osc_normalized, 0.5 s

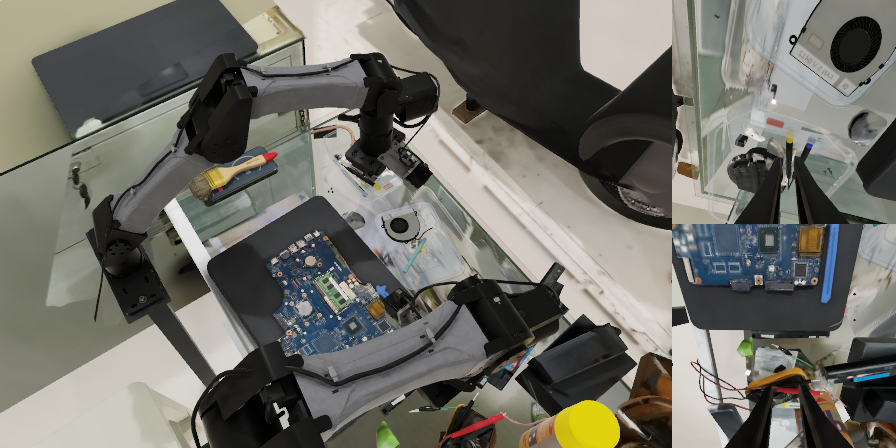R 305 -250 133, -2 10 -99, 100 8 -1, 28. L 480 130 49, 6 -1 -100, -95 -31 -5, 15. Camera 78 -343 872, 29 43 -85, 84 -55 0

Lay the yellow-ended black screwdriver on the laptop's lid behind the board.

[0.000, 0.000, 0.000, 0.000, 0.000, 0.000, 0.41, -0.003, -0.006, 0.003, -0.004, 0.002, 0.000, 0.65]
